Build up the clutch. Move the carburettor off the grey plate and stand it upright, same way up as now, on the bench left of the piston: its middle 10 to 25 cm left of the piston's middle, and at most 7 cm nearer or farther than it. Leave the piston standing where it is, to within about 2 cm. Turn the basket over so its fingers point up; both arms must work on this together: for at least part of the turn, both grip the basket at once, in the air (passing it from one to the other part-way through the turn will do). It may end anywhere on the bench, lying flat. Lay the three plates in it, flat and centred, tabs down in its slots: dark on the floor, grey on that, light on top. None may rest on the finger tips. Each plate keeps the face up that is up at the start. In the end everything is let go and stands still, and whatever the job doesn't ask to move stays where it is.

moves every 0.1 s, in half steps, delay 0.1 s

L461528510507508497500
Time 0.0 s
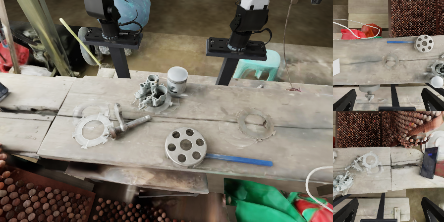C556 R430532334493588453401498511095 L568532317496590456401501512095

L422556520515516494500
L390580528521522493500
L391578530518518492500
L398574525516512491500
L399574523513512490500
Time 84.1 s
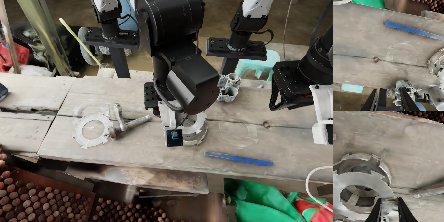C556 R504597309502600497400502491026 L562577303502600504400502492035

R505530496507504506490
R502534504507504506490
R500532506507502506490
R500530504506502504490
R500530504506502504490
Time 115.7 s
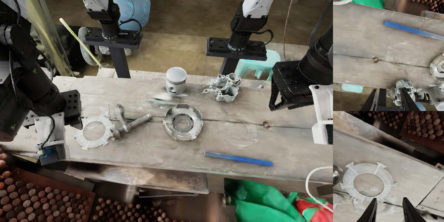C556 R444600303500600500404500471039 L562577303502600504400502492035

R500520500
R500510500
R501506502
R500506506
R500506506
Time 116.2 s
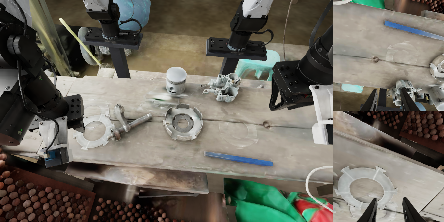C556 R444603302500600500404500471039 L562577303502600504400502492035

R501506508
R501506508
R501506508
R501506508
R501506508
R501506508
R500506506
R500502504
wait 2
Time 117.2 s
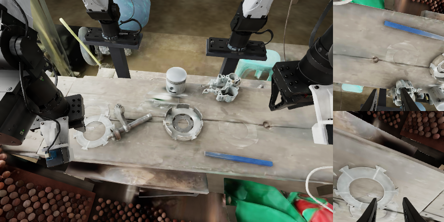C556 R444603303500600500404500471039 L562577303502600504400502492035

R499506503
R499512503
R497516503
R496518500
R496520500
R495518498
R496518500
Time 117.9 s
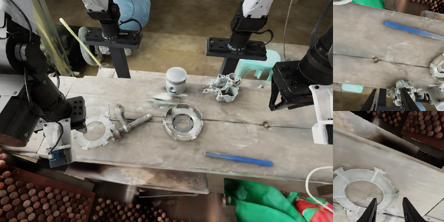C556 R444606303500600501404500471039 L562577303502600504400502492035

R497518497
R497514499
R499514498
R499516498
R500500500
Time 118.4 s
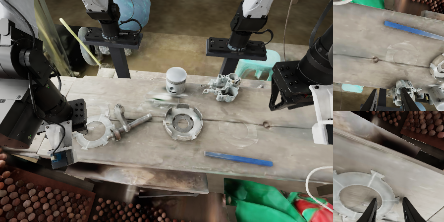C556 R444608303500600501404500471039 L562577303502600504400502492035

hold
R500498500
hold
R499500498500500500478
R499500498500500500478
R499500498498500501488
R499500498500500500492
R499500498500500500492
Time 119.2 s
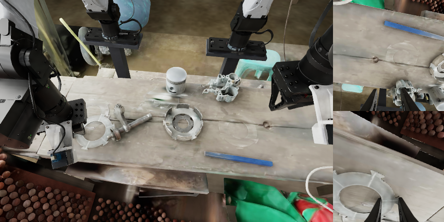C556 R444608303500600501404500471026 L562577303502600504400502492035

R499500498500500500492
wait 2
R497498499
R496498500
R484494502
R472490505
R472458505
R479426507
R491384504
R499350498
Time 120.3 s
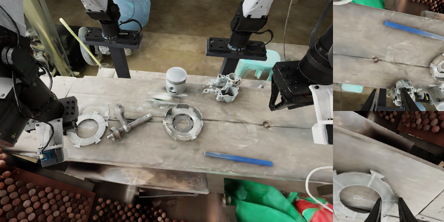C556 R439606304499600503404500472026 L562577303502600504400502492035

R520342507494500500490
R538350519
R590394540499508498490
R639434548501512497490
R670460550501518497490
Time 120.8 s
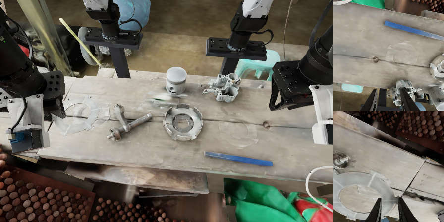C556 R445585303499600500404499472026 L562577303502600504400502492035

R676472552500524496490
R666474546498530496490
R661472543496532495490
R646498539494532496490
R636526534493530494490
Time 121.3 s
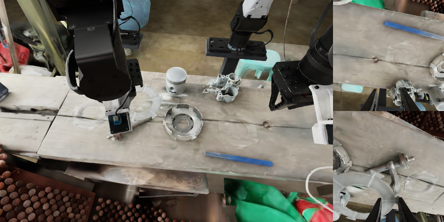C556 R480585312498600502403498476026 L562577303502600504400502492035

R605554519493528494490
R583574507496526495490
R559566491496522495490
R545550483496518495490
R531520485493512494490
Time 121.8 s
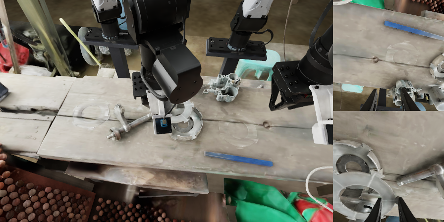C556 R497597316497600502401497487026 L562577303502600504400502492035

R524500490493508494490
R519492494495506493490
R517490499496504495490
R515490500498502494490
R516490502
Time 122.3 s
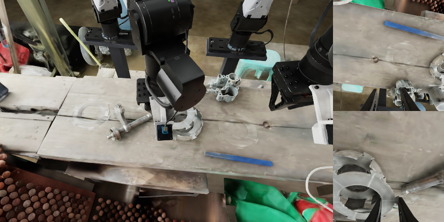C556 R498599314498600500400498491026 L562577303502600504400502492035

R516490502
R516490502
R513490501
R513490501
R513490501
R514490503
R514490503
R513490501
R513490501
R513490501
R513490501
R513490501
R512490502
R511490500
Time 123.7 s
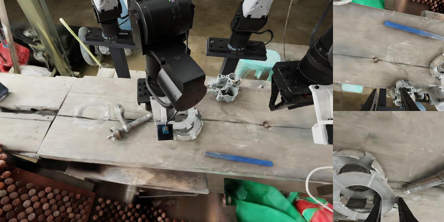C556 R499599315499600501400499491026 L562577303502600504400502492035

R506490498
R503490497
R503490497
R503490497
R503490497
R508494494497506499490
R511498491499510498490
R513500490499510498490
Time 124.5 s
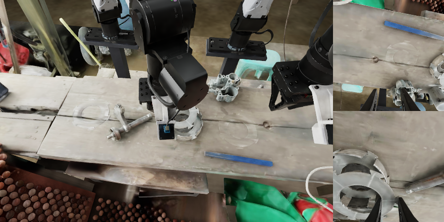C556 R500599315500600501400500493026 L562577303502600504400502492035

R515506489502512499490
R513516495505512502490
R512522497505512502490
R506518504506508504490
R502512506505504502490
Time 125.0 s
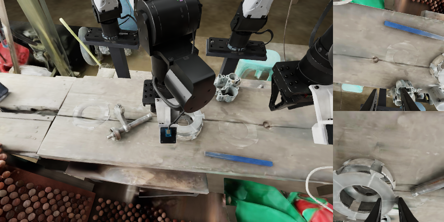C556 R503599312501600499400501499026 L562577303502600504400502492035

R499510503
R499510503
R497510503
R497510503
R497510503
R497510503
R497510503
R497510503
R497508503
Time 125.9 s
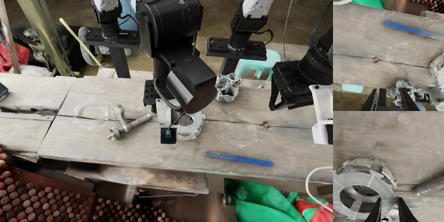C556 R503600313501600500400501501026 L562577303502600504400502492035

R498502501
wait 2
R501508497
R502516495
R502520495
R503516492
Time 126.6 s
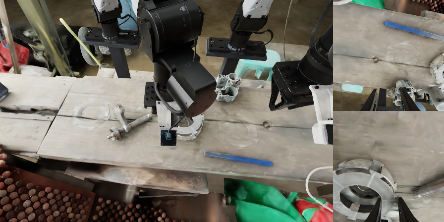C556 R503601313500600502400500501026 L562577303502600504400502492035

R506510489
R508510488
R507510486
R505508487
R507504486
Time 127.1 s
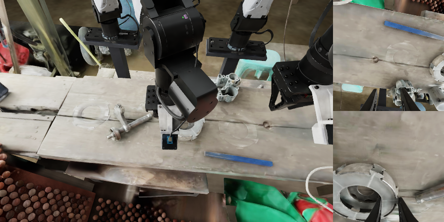C556 R504603312500600502400500501026 L562577303502600504400502492035

R507500486
R508500484
R507500486
R505500487
R504500490
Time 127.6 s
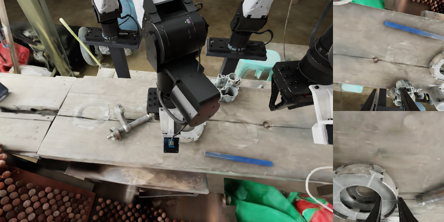C556 R504603311500600503400500501026 L562577303502600504400502492035

R504500490
R505500491
R505500491
R503500492
R503500492
R503500492
R503500492
R503500492
R503500492
R502500495
R502500495
R502500495
R502500495
R502500495
R502500495
R502500495
R502500495
R502500495
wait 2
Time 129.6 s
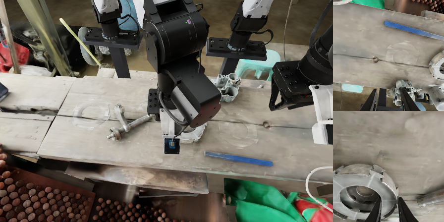C556 R505603310500600502400500501026 L562577303502600504400502492035

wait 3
R500504500
R500510500
R499514498503500501490
R499518498
R499518498
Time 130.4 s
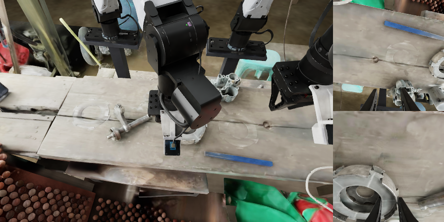C556 R505604309500600502400500501026 L562577303502600504400502492035

R498514501
R496508502
R496506502
R496504502501500502514
R497504503501500502510
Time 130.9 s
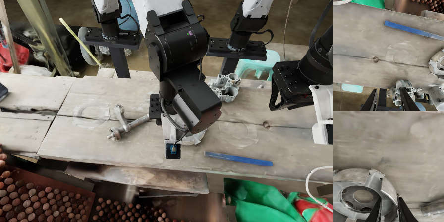C556 R505606309500600502400500501027 L562577303502600504400502492035

R495504504503500501506
R493504509
R492504512505500502500
R492504512505500502500
R492504512505500502500
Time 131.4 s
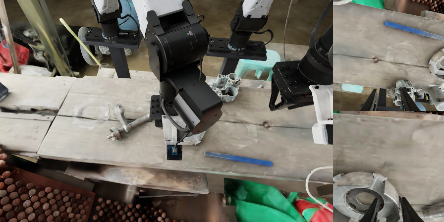C556 R506606307501600500400501501035 L562577303502600504400502492035

R490504513506500504500
R490506513506500504500
R490506513506500504500
R491504515506500504500
R490504513506500504500
R490504513506500504500
R490504513506500504500
R491506515506500504500
R491506515508500503500
R491504515508500503500
R491506515506500504500
R491504515506500504500
R489504515506500504500
R491504515506500504500
R491504515506500504500
R491504515506500504500
R491504515506500504500
R491504515506500504500
R491504515506500504500
R492504512505500502500
R493504509
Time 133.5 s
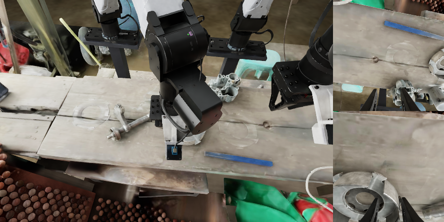C556 R506606308501600501400501501035 L562577303502600504400502492035

R495504509
R494504507
R496504506
R496504506
R496504506
R496498506
R496492506
R496478506
R497462503
R496428502
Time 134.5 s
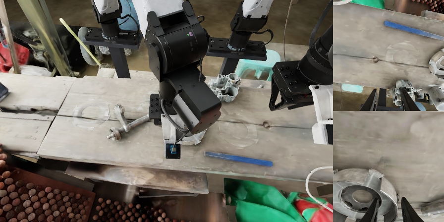C556 R505606309499600503400499501035 L562577303502600504400502492035

R497400499
R475386513
R453378528
R430374546
R413378551
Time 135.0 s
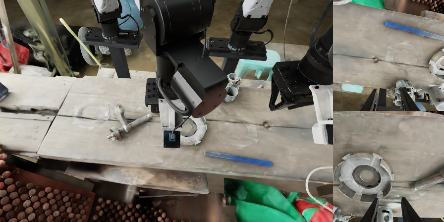C556 R503592311500600503400500501035 L562577303502600504400502492035

R420410548
R438440539
R460468530
R474480522
R484480513
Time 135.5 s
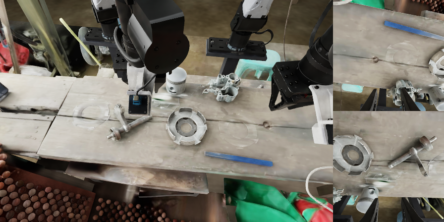C556 R491579317500600504400500502035 L562577303502600504400502492035

R488478507
R489476505
R491476504
R490478502
R490478502
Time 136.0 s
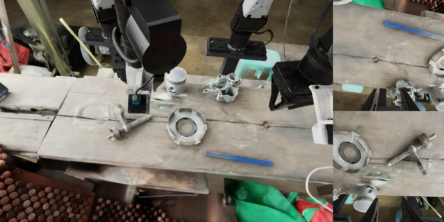C556 R491580318499600504400499501035 L562577303502600504400502492035

R490478502
R491478504
R491478504
R491478504
R491478504
R491478504
R494480500
R496488500
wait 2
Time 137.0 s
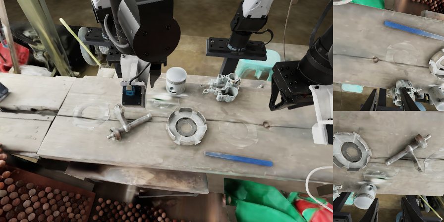C556 R489576319500600502400500501035 L562577303502600504400502492035

hold
hold
hold
hold
hold
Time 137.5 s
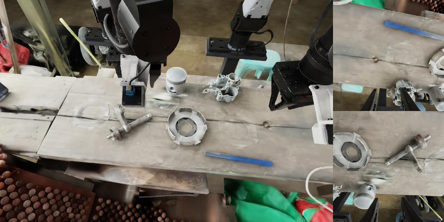C556 R489576318500600502400500500035 L562577303502600504400502492035

hold
hold
hold
hold
hold
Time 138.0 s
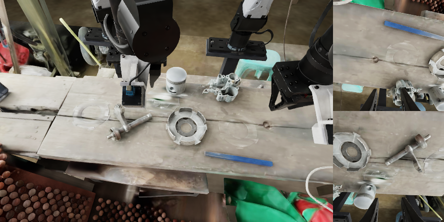C556 R489576319500600502400500500035 L562577303502600504400502492035

hold
hold
hold
hold
hold
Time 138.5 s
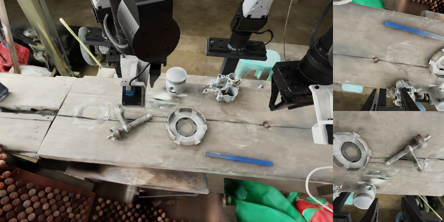C556 R489576319500600502400500500035 L562577303502600504400502492035

done
